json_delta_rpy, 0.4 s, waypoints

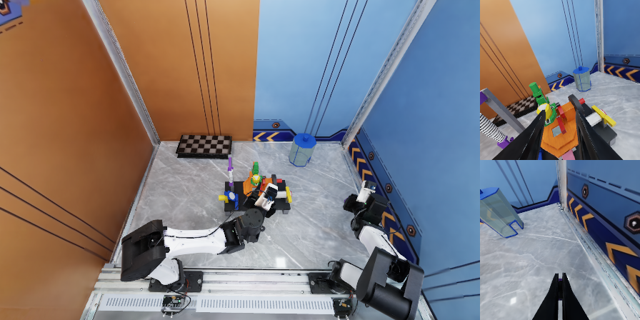R 314 -438 115, 84 -24 -49, -33 -94 -10, 5. L 260 -32 267, 94 -33 -2, -32 -90 -29, 44. Camera -131 52 897, 64 1 -77, 1 -100 -1

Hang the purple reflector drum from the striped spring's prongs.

{"right": {"position": {"x": 4.7, "y": 114.9, "z": 71.3}, "rotation": {"roll": 1.7, "pitch": -13.2, "yaw": 28.7}, "grip": 0.00}, "left": {"position": {"x": -17.8, "y": -85.0, "z": -4.0}, "rotation": {"roll": 12.5, "pitch": 1.1, "yaw": -14.1}}}
